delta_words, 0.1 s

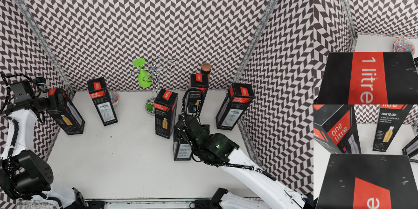R 130 611 365, -2 64 77, 100 1 2, 95. L -507 613 526, -9 65 75, 99 0 12, 95. Camera 888, -1 78 63, 100 1 0

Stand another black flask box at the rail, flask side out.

R right 0 tipaway 0 L right 1 up 2 away 1 tipaway 0
